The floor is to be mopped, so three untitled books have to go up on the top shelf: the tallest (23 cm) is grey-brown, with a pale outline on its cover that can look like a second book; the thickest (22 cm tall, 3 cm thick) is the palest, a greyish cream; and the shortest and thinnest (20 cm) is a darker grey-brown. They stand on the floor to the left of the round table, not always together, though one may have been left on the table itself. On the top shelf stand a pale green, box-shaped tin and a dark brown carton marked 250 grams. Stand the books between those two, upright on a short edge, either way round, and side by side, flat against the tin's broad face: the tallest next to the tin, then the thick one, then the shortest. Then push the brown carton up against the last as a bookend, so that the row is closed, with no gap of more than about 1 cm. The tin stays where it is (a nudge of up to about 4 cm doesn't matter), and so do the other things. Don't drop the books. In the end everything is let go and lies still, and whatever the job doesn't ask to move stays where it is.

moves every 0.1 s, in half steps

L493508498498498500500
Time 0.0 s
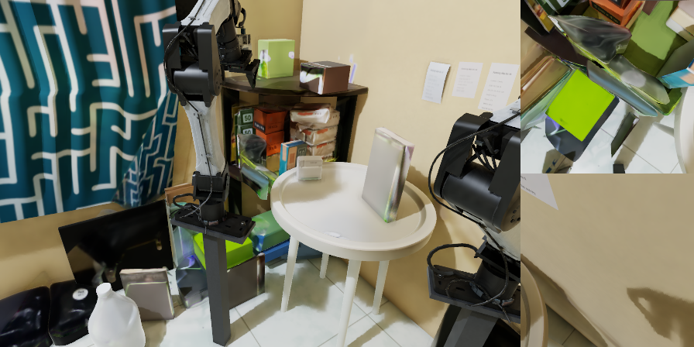C528 R643550397525556579595504468095 L483548483513589543594503465095

L487516497496496501500
L467542492490490500492
L450560488486484501492
L427584481482478502486
L417596480480476503491
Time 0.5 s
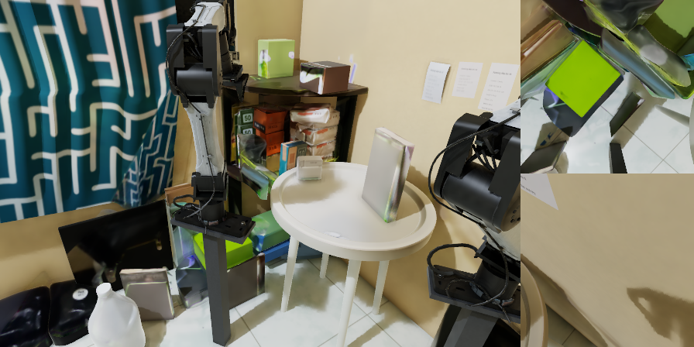C528 R643550397525556579595504468095 L473561480507594533597501477081

L406608478478474503486
L402612479479474505491
L400616478483474504488
L398618478487474505493
L396620479491472504491
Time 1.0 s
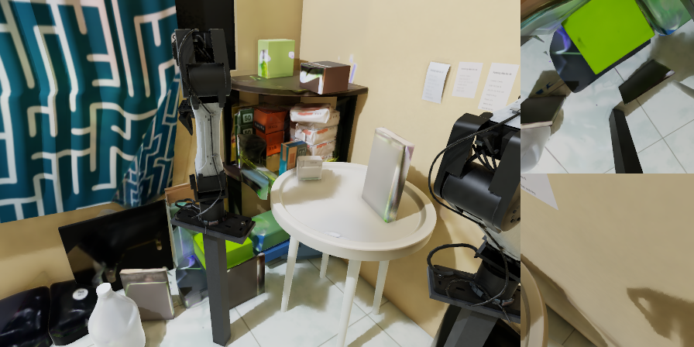C528 R643550397525556579595504468095 L452586473501599516600499501062

L394622479493472506495
L394620479500470506495
L396616479504470507500
L407598484508476508500
L418582492510480508500
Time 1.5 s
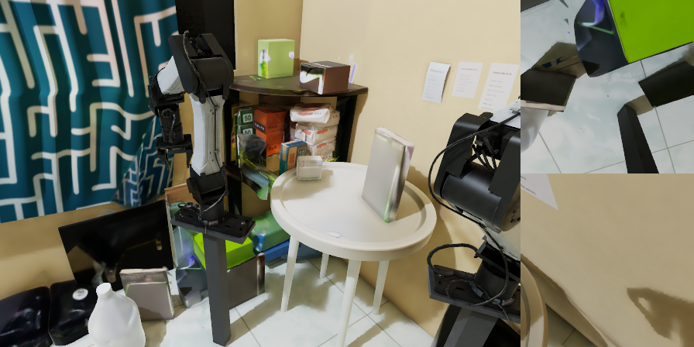C528 R643550397525556579595504468095 L434611464497599510597500525056

L438554501510488508500
L456536505510492506500
L477518506507498504500
L491510504
L500506502
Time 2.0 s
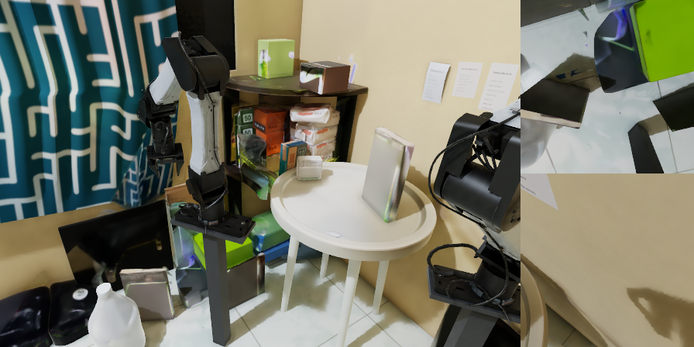C528 R643550397525556579595504468095 L426616464492599515595503531056

L504506499
L505506497
L507506494
L507506494
L505504497
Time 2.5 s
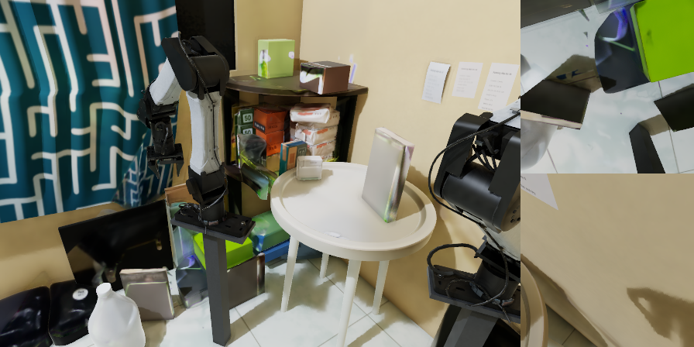C528 R643550397525556579595504468095 L426617464492599514595503530056

L504502499
L504500499
hold
hold
hold
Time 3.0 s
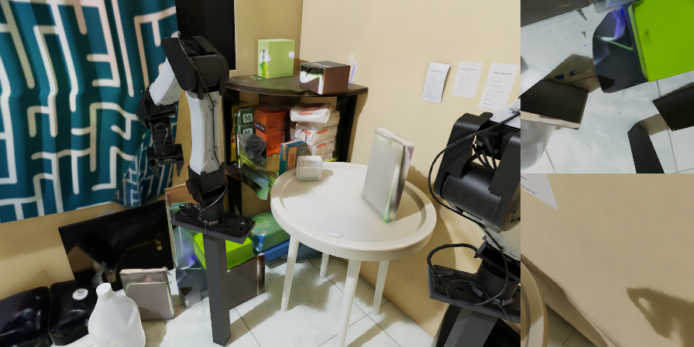C528 R643550397525556579595504468095 L427617464493599515595502530056

R497500503498498500500 L495506497500498500500
R494502508498496500500 L489512497502494500500
R485502516494488501500 L472532495502482501500
R481502523490484500500 L455550495505474503500
R472502536486476501491 L436572493506458507500
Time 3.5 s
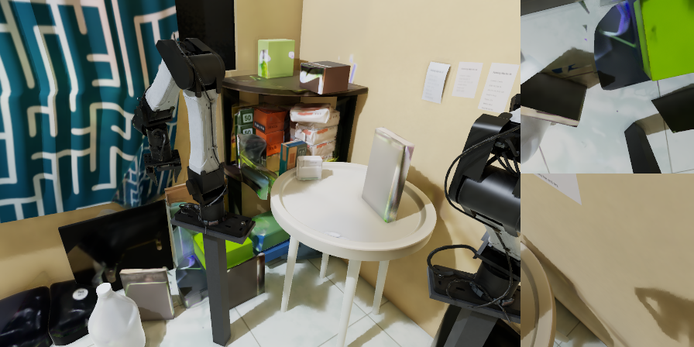C528 R640552400517559579597503476093 L424623461494599513593500538056

R464500544482470500491 L422584493509448510500
R452500549477468500489 L413592491512438516500
R446504548473470499494 L406594486513432519500
R437508547471472499492 L409594482512428524500
R436510543470476497495 L410594479511426526500
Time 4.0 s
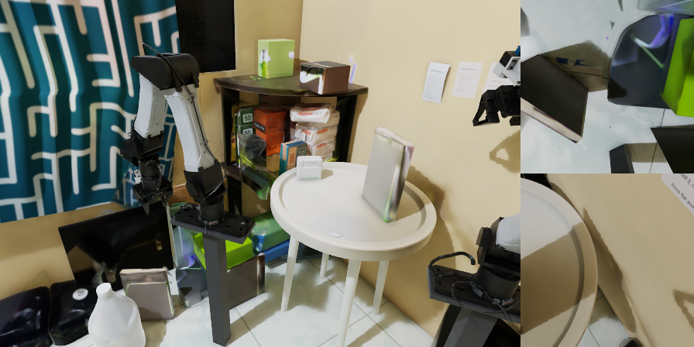C528 R627553412494572569600503506077 L414644454490599511572500569056

R428512541468482498493 L421592472511424526500
R421514540467484498500 L427592465511422526500
R409516539464488497495 L437590456509422529500
R404518536464492495500 L445588452507422529500
R393522533463496493500 L456582449505424530500
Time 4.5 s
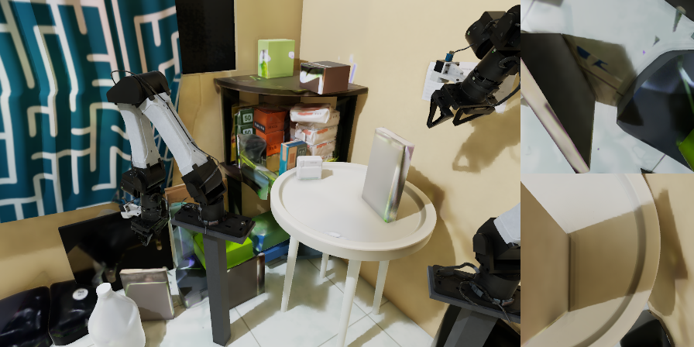C528 R606558424483587546596505526070 L411667443483598504535502593056

R391518527463502493500 L460578446505426530500
R406514519469506491500 L465562449505434530500
R422514511473510492500 L468550454505442528500
R454510499480512493500 L466528469502456526500
R474502494486512495500 L468516477502468524500
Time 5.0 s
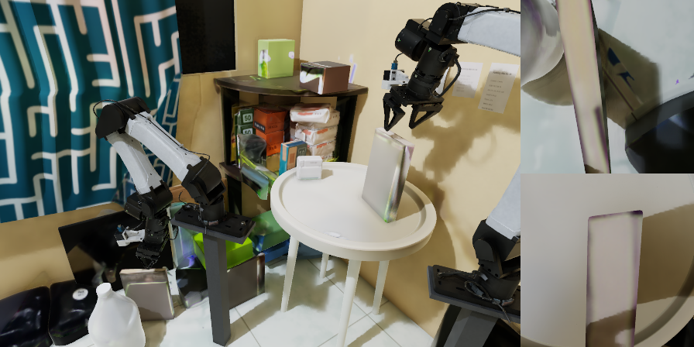C528 R586562429485595529596507529070 L412680434475597498503502600056

R494498493493512496500 L470504487501478520500
R502496491495508497500 L473498490500484516500
R504496491497506497500 L479496491497490511500
R502496493 L485496491496492509500
R503494495 L487498489496492507500
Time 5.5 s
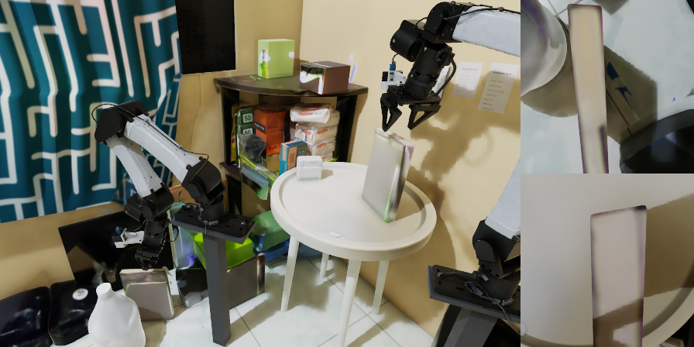C528 R585562428487595527597507525070 L410681434471596499497500600056

R501494496 L487498491496492507500
R501496498 L491498490495494505500
L494500493497496503500
L497500497
hold
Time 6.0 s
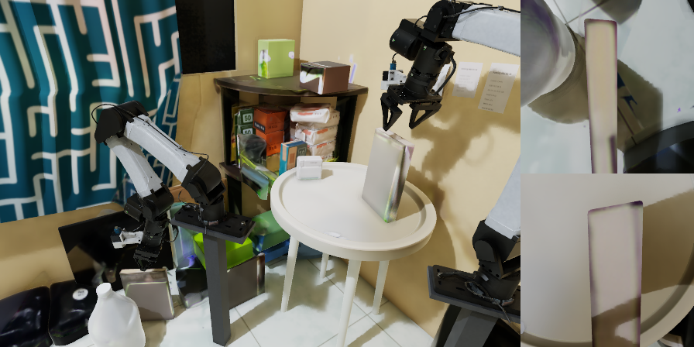C528 R585562428488596527597505524070 L408680433468595496494502600056

hold
hold
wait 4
R501506504 L498510499
R500512506 L496520499
R501530512 L489542497500498500500
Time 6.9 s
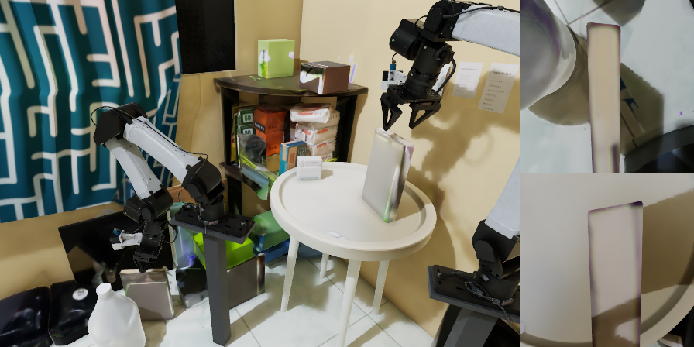C528 R585562428488596527597505524070 L407683432468595495493503600056

R500550518 L485558498
R502562518 L485564500
R500560518 L488562501
R500552516 L491546504
R501548514507498502500 L491534504
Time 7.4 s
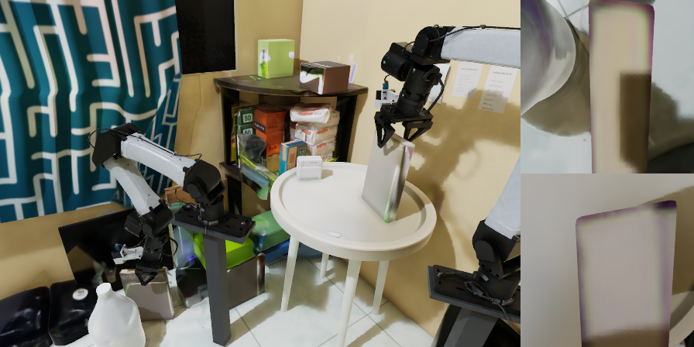C528 R585574429490597523597505524070 L407696431470595494491503600056

R503532512507498504500 L491516504
R502520510509500504500 L491506504
R502504508509500504500 L493498504
R503500505507500504500 L495498505
R505496503505500503500 L495498503
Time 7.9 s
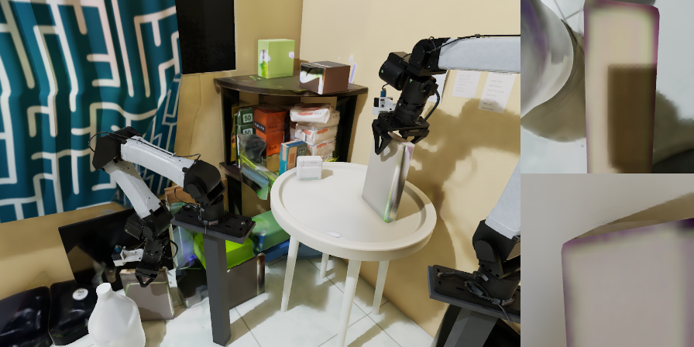C528 R584578431489596525597505524070 L406697432469595495491503600056

R506498500 L497498503
R506498499 L497498503
R506498499 L497500503
R505498497 L499500502
R503498497
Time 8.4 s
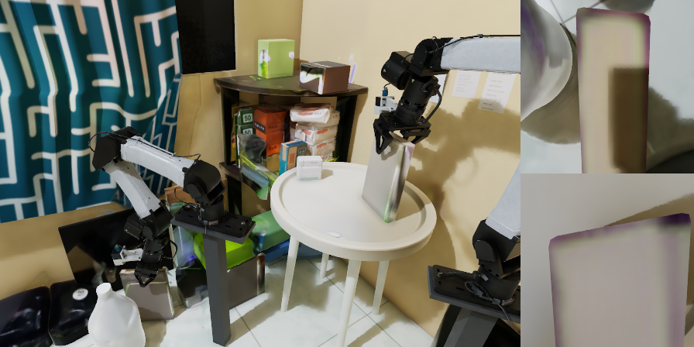C528 R585578431489596526597505524070 L405697432468595495493503600056

hold
hold
hold
hold
R500502500500500500460 L500500502500498500460
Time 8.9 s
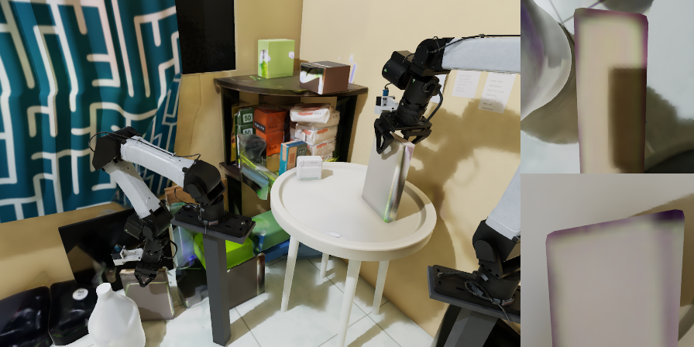C528 R585578431489596527597505524061 L405697432468595495493502600047

R500502500500500500460 L500500502500498500460
R500502500500500500460 L500500500500498500462
R500500500500500500469 L500500500500498500481
R500500500500500500471 L500500500500498500481
R500500500500500500471 L500500500500498500481
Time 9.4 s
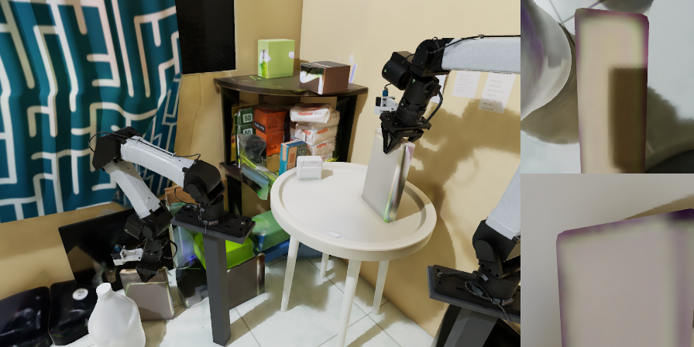C528 R585578431488596526597505524030 L405697432468595495493502600019

R500500500500500500471
R501494496 L500490500
R502488491498498499490 L500480500
R498472492498488499490 L500450500
R496458493498478500490 L502422500500500500490
R493458496500462500490 L496386507500512502490
R485466506505450503490 L482368517501522506490
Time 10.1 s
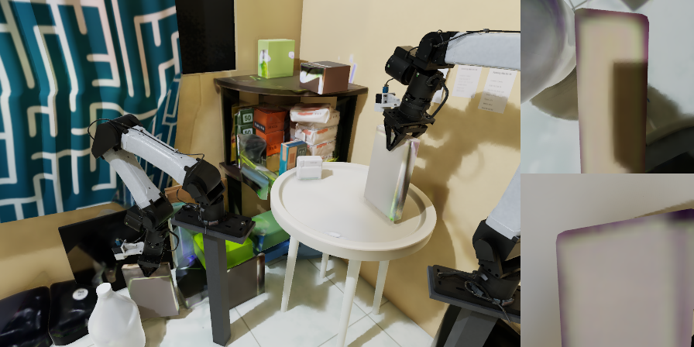C528 R586575429487596523594505534030 L409686431472596494493504600019

R483478504505438503490 L484362525503536505490
R480484503505430503490 L492366527500550502490
R480484501505426505490 L508376525499558496490
R480482501505424505490 L522386521496562493490
R478482501505424505490 L528392520496562491490
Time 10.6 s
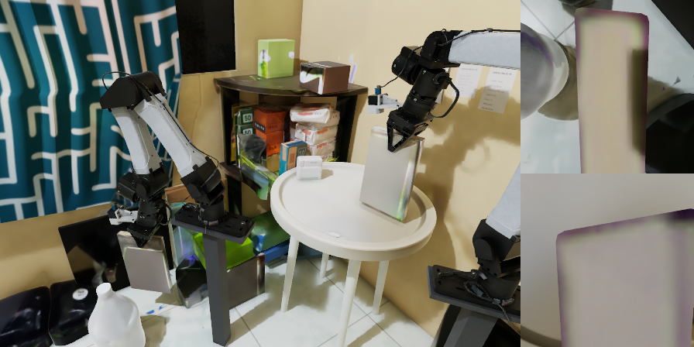C528 R585575428479597515574506567030 L408660435470595504520502598019

R478480501504424507490 L532396519494562491490
R477480500504424507490 L532396521496560491490
R479482497504424507490 L539398523496560491490
R480482495502424508490 L545398524496558491490
R480484493502424508490 L545396530498558490490
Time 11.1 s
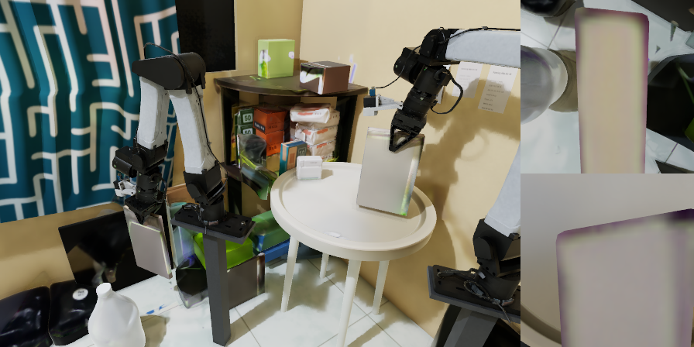C528 R585575429474596505539506592030 L412640439474596510549504587019

R480482493500428508490 L543388539498558492490
R479484491500430508490 L542380545500556494490
R480484493500440508490 L552368553501556496490
R481484497500448510490 L561360555503556495490
R481494499500464510490 L571354561503554495490
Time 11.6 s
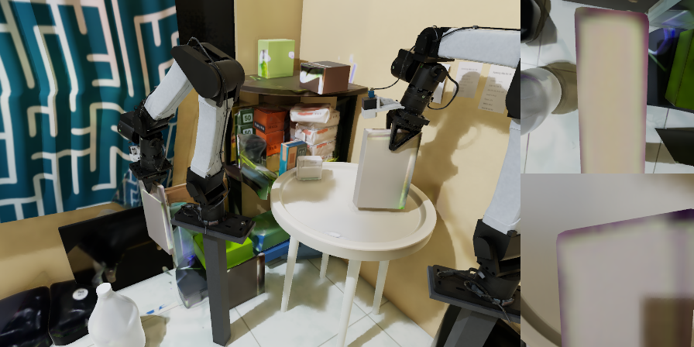C528 R583574430473596497504505600030 L419617448480596517575504566019

R484504500498478509490 L576350564505552495490
R485510498498488509490 L586350563505552497490
R484516496496494509490 L591348558507550496490
R485518491494496508490 L604350546508554498490
R486512493494498508490 L612352536510556498490
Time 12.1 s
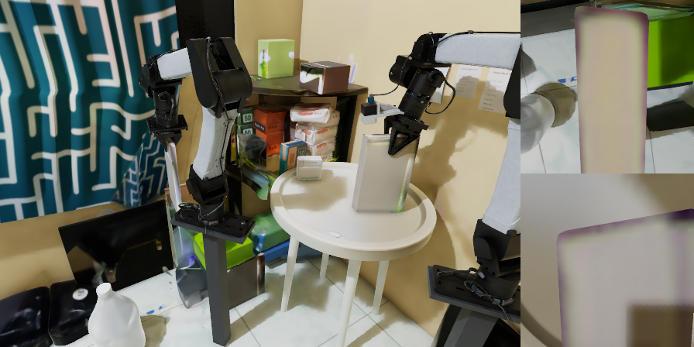C528 R583578430473596494497505600030 L433589462487596524592503538019

R486502493496498509490 L629364519512564497490
R486498495496498509490 L639372504513568495490
R486498493496498507490 L646392484515572494490
R485498491496498507490 L652404472516574492490
R485496491496498507515 L650422458518574491490
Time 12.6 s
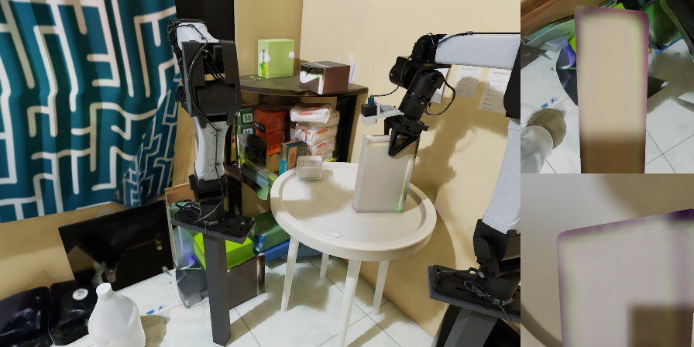C528 R583578430473596494497505600030 L459570464501595532600501494019

R488498493496500507515 L648430451518572491490
R488496493496500507530 L636440452520566491490
R494498493495500503517 L625444454520560491490
R499500494496500501523 L610450462520550489490
R501500496496500499514 L600450471520542489490
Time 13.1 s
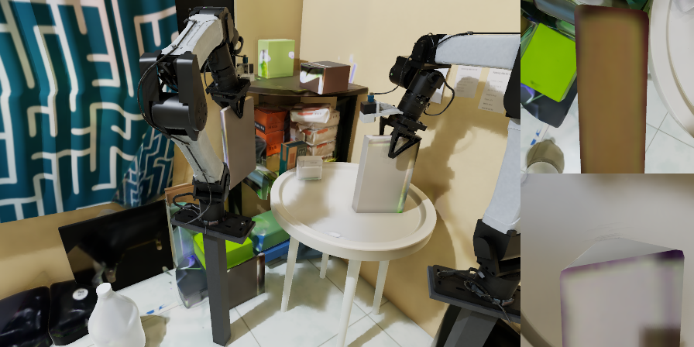C528 R581578430469595494497505600069 L486563454520593531586499449019

R504492491495502497509 L594450481520536489490
R505484486493502496500 L594450487522530490490
R504466493494506500505 L611448499520530489490
R501454496496510501500 L630446511520530489490
R497450503496522507500 L652442532519526487490
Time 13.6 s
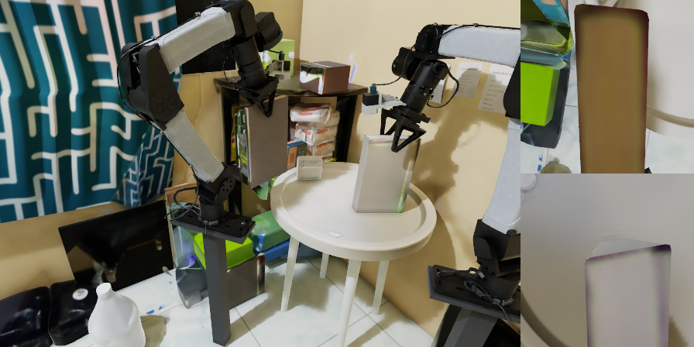C528 R581571429468594494498505600078 L507560448527593524566500425019

R493452506495532514500 L670444546517524487490
R505450503500544523500 L674446560516518488490
R518444500505552530500 L671446565514516488490
R545442483513558536495 L654448565512512489490
R563444470520560538495 L641452560510510489490
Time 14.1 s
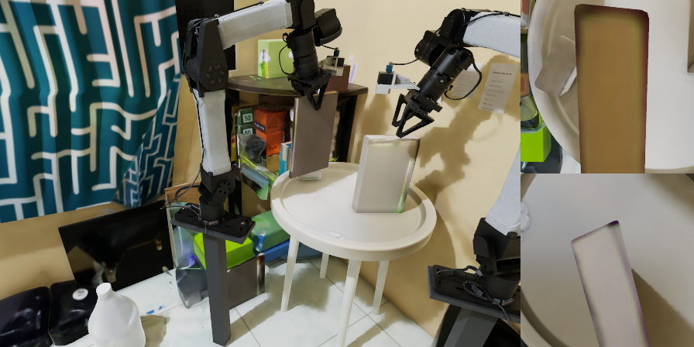C528 R586562426454589507526505596075 L540557458526595519555502417019

R575454463520560538492 L615458549506508492490
R576458467520560538494 L596462538505508495490
R573462471519556536492 L584478533503508497490
R571466472519554534495 L579494528502508500490
R562472476517546529494 L570518526502508500490
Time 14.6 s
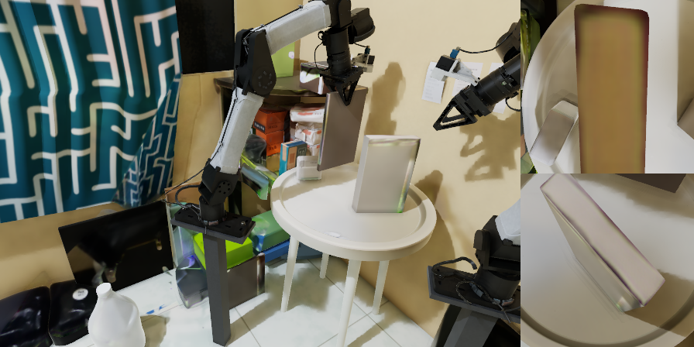C528 R605555416447575539563504578063 L561558468526595518553502415019

R553476483516538525500 L564534523501508498490
R537484491512526516500 L541526515503506495490
R528494495507518511500 L534508512506506490490
R512498499503508505500 L527488510509506487490
R504500501 L524478506509506487490
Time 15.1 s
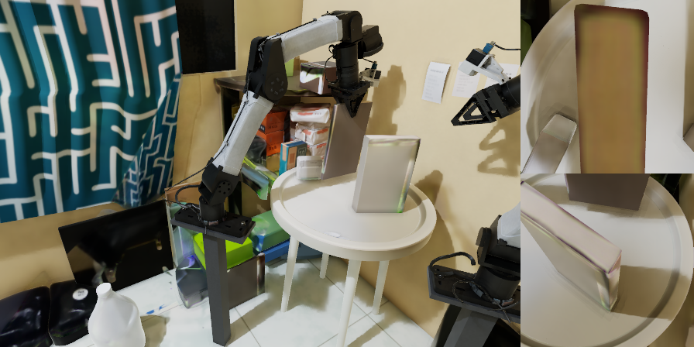C528 R612552414449568553575506566061 L566566470521596515552502415019

L522476505509506487490
L519476503507506488490
L517476504507506488490
R502502501 L517476504507506488490
R502502501 L516476504508504490490
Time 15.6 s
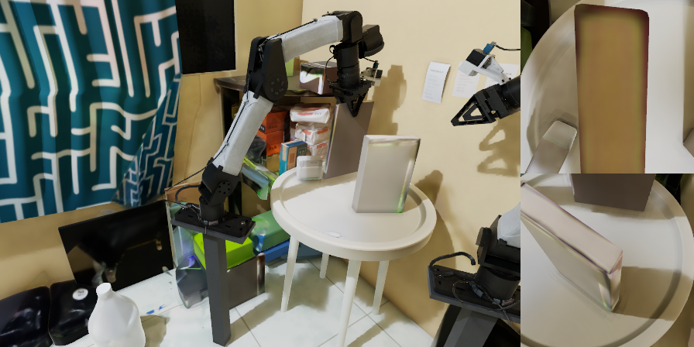C528 R612552414448568553575507566061 L567566470523596516551502414019

L511478501506504490490
L506480500504502493490
L502482501505502495490
L498484500
L498484499
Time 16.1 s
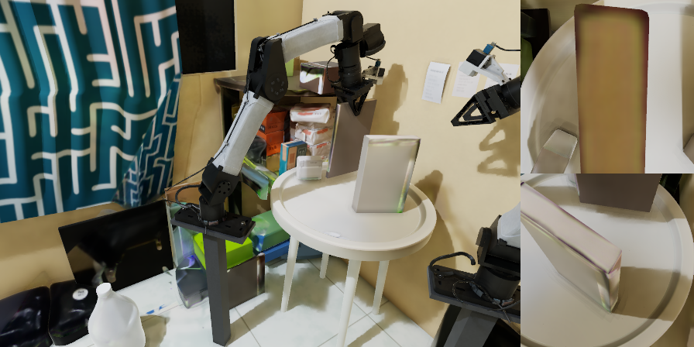C528 R612553414448567553575506566061 L569565471525595518550503413019

L498486499
L498486499
L498486499
L498488499
L498494499
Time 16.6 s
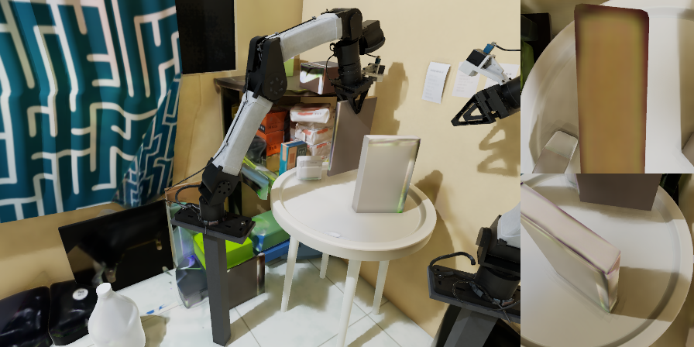C528 R612552414449567553575505566061 L569563471527594518550503413019

hold
L498504500
L500508500
L500508500
L500508500
L500508500
L500508500
L500508500
L503508503500498500490
L507510504500500498490
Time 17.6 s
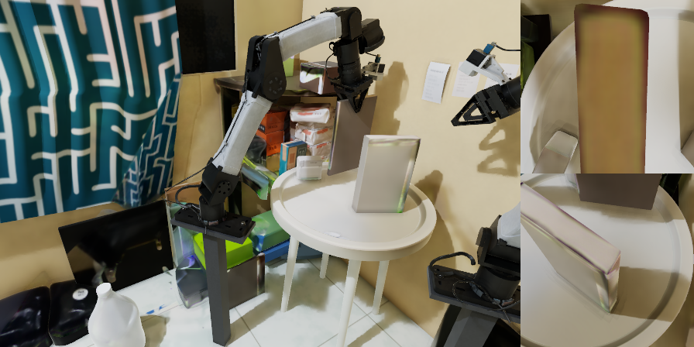C528 R612552414449567553575506566061 L569563470527594519550503413019

L510520506
L510524506501500496490
L505526505
L503522503503498495490
L503512503504498493490
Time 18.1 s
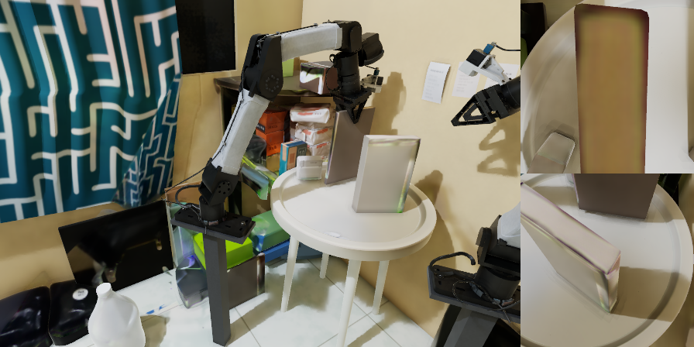C528 R612552414449567553575506566061 L569572470525595517550503413019

L503508505504498493490
L503506503502500493490
L500506502501500496490
hold
hold
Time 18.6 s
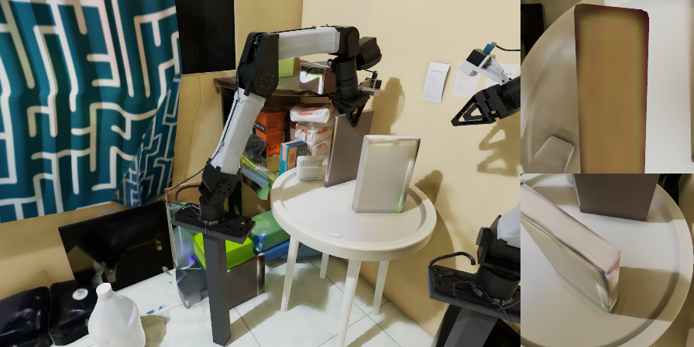C528 R612552414449567553575506566061 L568574470526595518550503413019

L500500502501498498514
L500500502500498498513
L500500502500498500512
L496508499
L493516498496500507500
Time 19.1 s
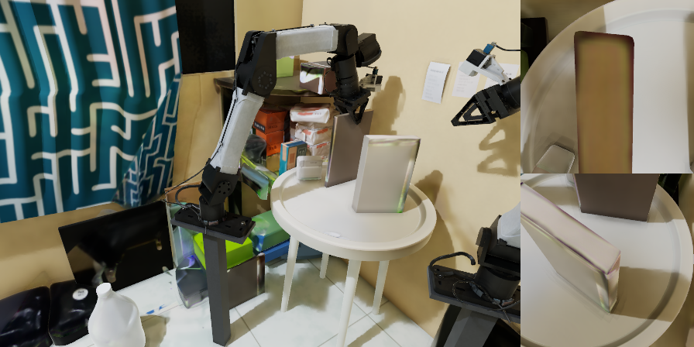C528 R612552414449567553575506566061 L569571471530593520550503413031

L491516498496500507500
L491516496498500507500
L492512494497500505500
L488510493500500500508
L481506490501500498508
L479496489507500488511
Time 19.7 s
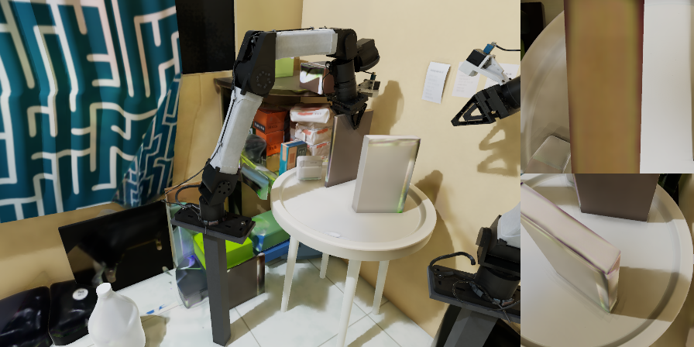C528 R612552414449567553575506566061 L567575469527595518550503413040

L484472492513500476507
L496460499521500462505
L507458504527500452500
L514466507530500447500
L519466510531500443500
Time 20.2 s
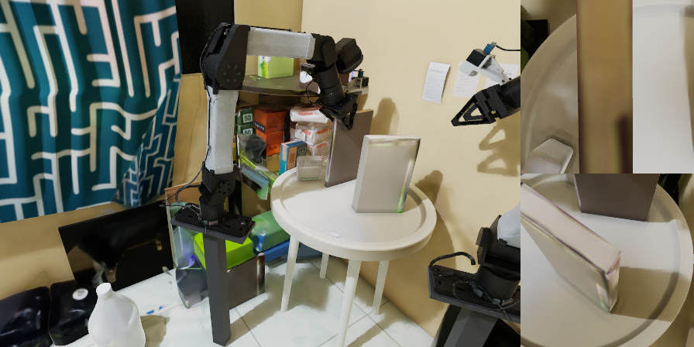C528 R612552414449567553575506566061 L561574466543586527550502414046

L522464513533500440500
L522460513534500438500
L521458511534500438500
L521458511534500438500
L524456513534500440500
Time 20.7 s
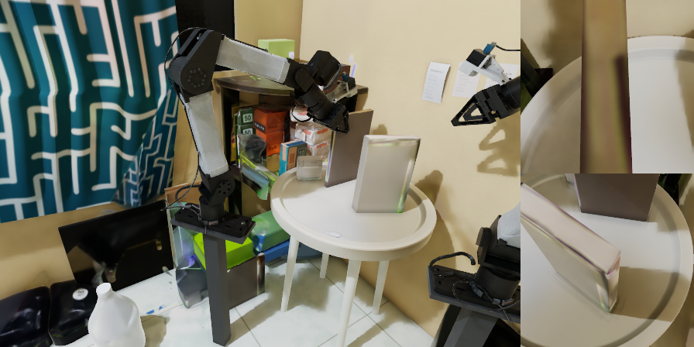C528 R612552414449567553575506566061 L559576465564566539551502414046

L524456513533500440500
L524456513531500443500
L519456512531500443500
L519454512532500445500
L517452510530500445500
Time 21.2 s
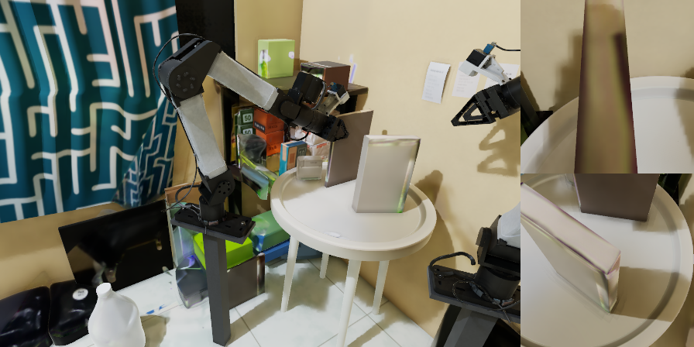C528 R612552414449567553575506566061 L559579465577544546551501414046

L516450508530500447500
L514454507529500450500
L512468505526500454500
L508476506523500459500
L505478505520500464500
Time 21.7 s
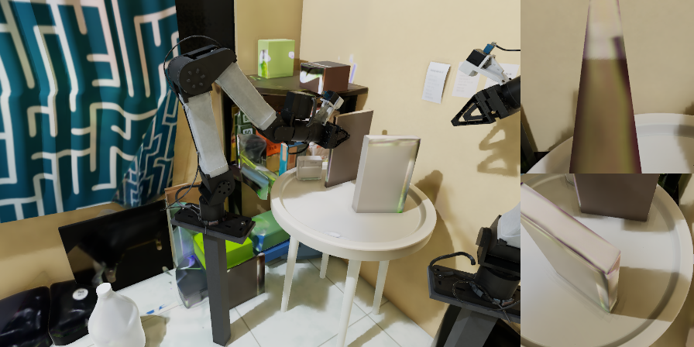C528 R612552414449567553575506566061 L561580466584523550551501414046

L505478503518500467500
L502478501516500471500
L500484500513500476500
L498486499508500484500
L498492499505500488500
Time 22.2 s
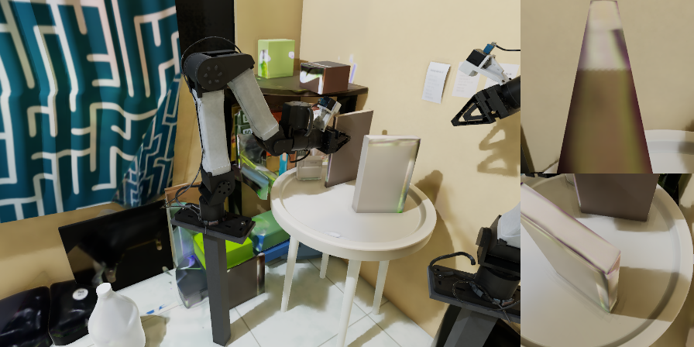C528 R612552414449567553575506566061 L562581466585512551551501414046

L498492499504500491500
L496496499502500493500
L495498497
L495498497
L495498497
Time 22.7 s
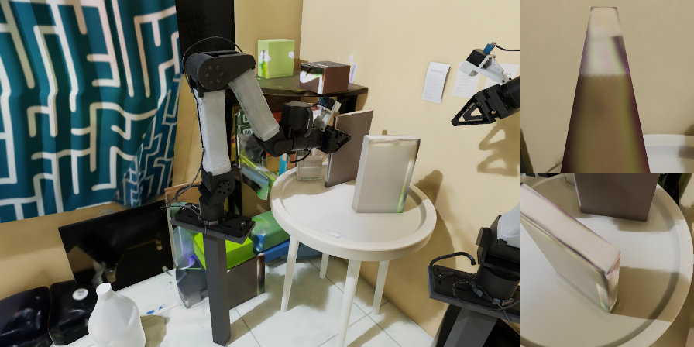C528 R612552414449567553575506566061 L562581466585511551551500414046

L495498497
L498498499
hold
hold
hold
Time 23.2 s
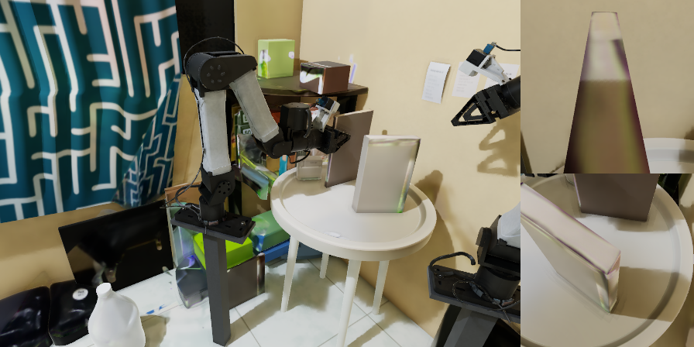C528 R612552414449567553575506566061 L561580466586508551551500414046

hold
hold
hold
L500504498500500502460
L500502498500500502460
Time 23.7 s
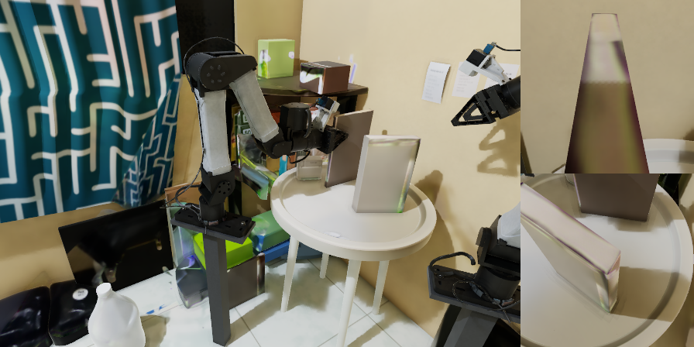C528 R612552414449567553575506566061 L561580466586508551551500414023

L500502500500500500473
L498502500500500500483
L500502500500500502483
L500502498500500502483
L500496500
L500488500
L498466499
L498446499
